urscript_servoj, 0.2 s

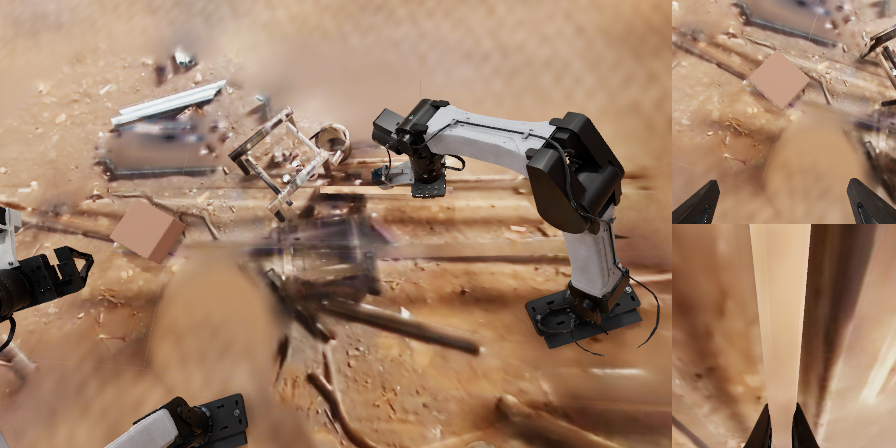R joints 33 121 93 -69 5 -34, 316 -212 43, -7 -15 -99, 92 -38 0, 15. L joints 12 76 97 -82 7 12, 281 439 310, 49 -2 -87, -3 -100 0, 94. Camera 3 -18 855, 35 3 -94, -28 -95 -14
servoj([0.5755, 2.1169, 1.6150, -1.2126, 0.0926, -0.5995]) # right
rq_move(214) # right
servoj([0.2096, 1.3339, 1.6940, -1.4293, 0.1210, 0.2015]) # left
rq_move(1) # left

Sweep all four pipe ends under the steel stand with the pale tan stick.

servoj([0.5666, 1.9913, 1.4509, -1.0876, 0.0936, -0.7408]) # right
rq_move(254) # right
rq_move(0) # left
